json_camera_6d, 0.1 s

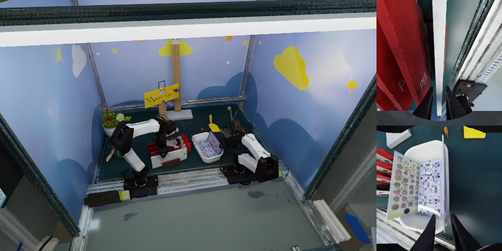R 224 135 1367, -41 38 83, 89 0 45, 30. L -157 182 1296, -3 79 62, 35 58 -73, 23. Camera 1051, 0 -78 -62
{"right": {"position": [0.224, 0.135, 1.367], "rotation": [-0.173, -0.924, 0.340, 0.895, -0.003, 0.447], "gripper": 0.030}, "left": {"position": [-0.157, 0.182, 1.296], "rotation": [0.937, -0.196, 0.290, 0.349, 0.584, -0.733], "gripper": 0.023}}

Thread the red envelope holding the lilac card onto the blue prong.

{"right": {"position": [0.222, 0.142, 1.369], "rotation": [-0.176, -0.923, 0.343, 0.894, -0.004, 0.449], "gripper": 0.030}, "left": {"position": [-0.157, 0.182, 1.297], "rotation": [0.940, -0.193, 0.280, 0.340, 0.583, -0.738], "gripper": 0.024}}
